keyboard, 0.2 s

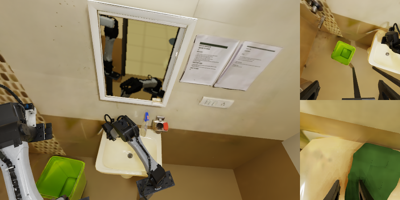R -106 1170 620, -1 82 57, 98 -9 15, 31. L -372 659 320, -16 86 48, 96 2 29, 93. Camera 1177, 12 75 65, 99 -16 0

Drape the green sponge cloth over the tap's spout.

R> r2
